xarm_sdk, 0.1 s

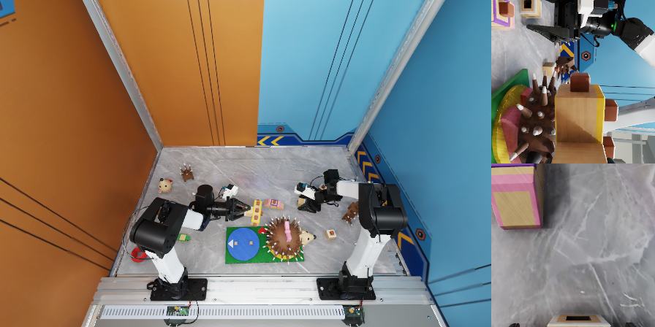R 357 -206 21, 18 63 -76, 96 -28 0, 63. L 262 52 133, 1 -99 -11, 0 -11 99, 31. Camera -124 56 884, 65 0 -76, 0 -100 -1
right.set_servo_cartesian([356.8, -206.2, 20.8, -179.7, -40.8, 73.7])
right.set_gripper_position(556)
left.set_servo_cartesian([261.6, 52.2, 133.1, 96.4, -0.2, 0.7])
left.set_gripper_position(278)

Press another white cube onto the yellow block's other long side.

right.set_servo_cartesian([360.1, -211.3, 18.5, -179.9, -40.1, 72.9])
right.set_gripper_position(545)
left.set_servo_cartesian([261.8, 52.1, 133.3, 96.4, -0.3, 0.6])
left.set_gripper_position(0)
